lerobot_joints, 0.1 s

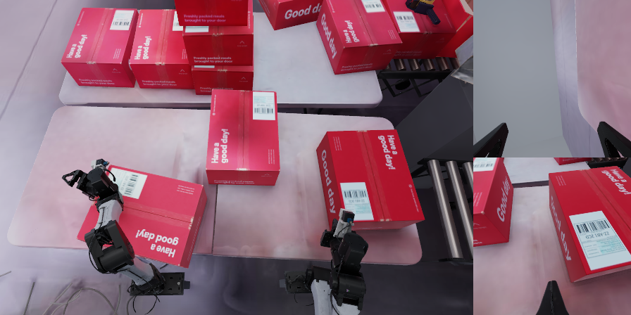R joints -11 29 55 -60 0 0, 182 -346 287, 82 -16 -55, -20 -98 -1, 0. L joints 27 103 58 26 -46 78, 369 634 196, 26 94 -22, -10 -20 -97, 94. Camera -17 0 1248, 42 -1 -91, -1 -100 1
{"right_j1.pos": -11.3, "right_j2.pos": 28.9, "right_j3.pos": 54.8, "right_j4.pos": -59.6, "right_j5.pos": 0.1, "right_j6.pos": 0.3, "right_grip.pos": 0, "left_j1.pos": 27.0, "left_j2.pos": 102.8, "left_j3.pos": 57.7, "left_j4.pos": 26.4, "left_j5.pos": -45.9, "left_j6.pos": 78.3, "left_grip.pos": 100}

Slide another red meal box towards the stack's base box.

{"right_j1.pos": -11.3, "right_j2.pos": 28.9, "right_j3.pos": 54.8, "right_j4.pos": -59.6, "right_j5.pos": 0.1, "right_j6.pos": 0.3, "right_grip.pos": 0, "left_j1.pos": 23.2, "left_j2.pos": 98.2, "left_j3.pos": 53.2, "left_j4.pos": 24.6, "left_j5.pos": -47.0, "left_j6.pos": 78.1, "left_grip.pos": 100}
